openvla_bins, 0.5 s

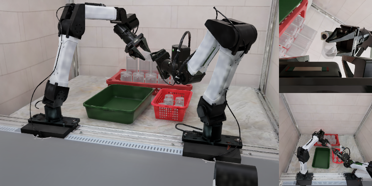R 73 -141 1184, -45 -33 83, -43 -73 -53, 70. L 31 -173 1236, 69 72 -9, -70 64 -30, 39. Camera 489, 0 -94 -33

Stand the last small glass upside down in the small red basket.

128 128 128 128 129 129 191 128 128 128 128 128 128 79
